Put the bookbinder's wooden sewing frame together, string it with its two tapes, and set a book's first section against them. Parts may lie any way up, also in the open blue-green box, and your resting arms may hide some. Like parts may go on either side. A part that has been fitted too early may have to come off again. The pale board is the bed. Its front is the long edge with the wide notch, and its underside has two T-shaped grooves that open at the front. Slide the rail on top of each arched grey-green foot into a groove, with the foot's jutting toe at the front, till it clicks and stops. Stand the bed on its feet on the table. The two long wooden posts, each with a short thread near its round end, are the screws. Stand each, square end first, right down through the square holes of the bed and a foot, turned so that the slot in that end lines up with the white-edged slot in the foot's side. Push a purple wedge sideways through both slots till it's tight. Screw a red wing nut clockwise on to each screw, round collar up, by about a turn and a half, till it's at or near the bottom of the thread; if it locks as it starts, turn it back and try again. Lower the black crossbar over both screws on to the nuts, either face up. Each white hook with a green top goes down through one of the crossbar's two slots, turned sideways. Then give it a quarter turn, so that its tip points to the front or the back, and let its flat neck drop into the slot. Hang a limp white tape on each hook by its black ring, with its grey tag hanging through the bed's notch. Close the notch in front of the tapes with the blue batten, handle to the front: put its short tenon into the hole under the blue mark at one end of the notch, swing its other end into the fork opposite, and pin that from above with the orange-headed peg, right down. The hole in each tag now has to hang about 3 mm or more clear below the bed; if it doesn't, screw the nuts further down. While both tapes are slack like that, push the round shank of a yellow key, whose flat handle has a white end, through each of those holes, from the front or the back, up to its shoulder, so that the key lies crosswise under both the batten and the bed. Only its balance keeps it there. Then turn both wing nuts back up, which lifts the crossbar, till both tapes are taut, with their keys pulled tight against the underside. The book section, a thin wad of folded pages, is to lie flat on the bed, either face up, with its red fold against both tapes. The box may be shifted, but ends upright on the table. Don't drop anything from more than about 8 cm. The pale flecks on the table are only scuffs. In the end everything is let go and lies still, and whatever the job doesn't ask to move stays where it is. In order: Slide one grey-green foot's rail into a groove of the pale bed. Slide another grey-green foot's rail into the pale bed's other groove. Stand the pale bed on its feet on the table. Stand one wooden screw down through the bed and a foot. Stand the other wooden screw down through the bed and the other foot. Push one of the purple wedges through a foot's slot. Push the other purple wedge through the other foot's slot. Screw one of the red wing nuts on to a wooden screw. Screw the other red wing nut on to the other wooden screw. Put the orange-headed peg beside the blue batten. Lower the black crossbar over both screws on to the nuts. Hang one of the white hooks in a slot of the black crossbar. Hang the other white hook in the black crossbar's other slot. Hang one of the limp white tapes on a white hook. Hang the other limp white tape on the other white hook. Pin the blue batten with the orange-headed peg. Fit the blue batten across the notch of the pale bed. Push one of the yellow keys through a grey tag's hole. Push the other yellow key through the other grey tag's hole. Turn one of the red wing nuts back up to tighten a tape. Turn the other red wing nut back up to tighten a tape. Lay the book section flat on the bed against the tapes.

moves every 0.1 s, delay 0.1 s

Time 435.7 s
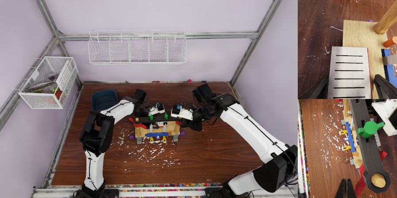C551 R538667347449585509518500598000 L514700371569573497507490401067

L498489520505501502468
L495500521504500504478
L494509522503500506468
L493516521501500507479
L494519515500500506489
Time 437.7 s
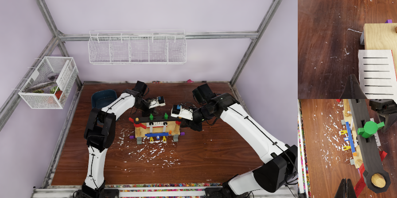C551 R538667347449585509518500598000 L513699383564577505506501400000

L500507500
hold
L501498501
L500498501
L500498501
L500498500
L501498500
hold
L500498500
L500498500
L500498500
L500498500
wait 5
L501499495
L501500490
L501500486
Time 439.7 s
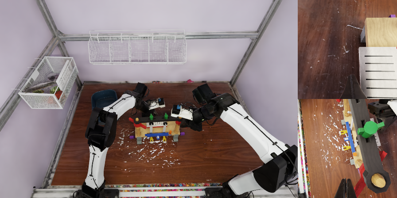C551 R538667347449585509518500598000 L513703382563577504506500400000

L502495484
L504488486
L504486488
L502488492
L502491493
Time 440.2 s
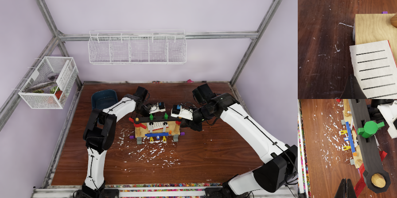C551 R538667347449585509518500598000 L513703377563578503505500400000

L501492493
L501492491
L502492490
L502492489
L502494488
